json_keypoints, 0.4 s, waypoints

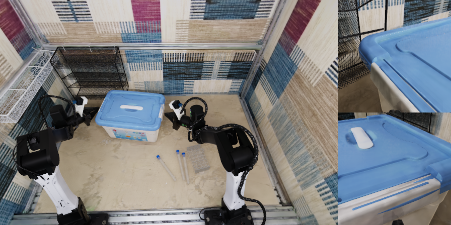R 456 -55 161, 53 83 -18, 84 -55 -3, 0. L 499 312 169, 70 -70 -15, -71 -71 3, 0. Camera -122 -53 886, 63 -2 -77, -3 -100 0
{"right": {"points": [391.8, -154.0, 182.5, 447.6, -49.4, 161.5, 464.3, -60.4, 160.9]}, "left": {"points": [415.1, 396.4, 187.0, 491.7, 305.2, 169.3, 505.8, 319.3, 168.8]}}

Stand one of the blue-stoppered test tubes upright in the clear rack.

{"right": {"points": [384.4, -169.9, 188.5, 438.9, -64.2, 169.2, 455.8, -74.9, 168.8]}, "left": {"points": [414.9, 411.0, 186.2, 491.5, 319.8, 168.3, 505.6, 333.9, 167.9]}}
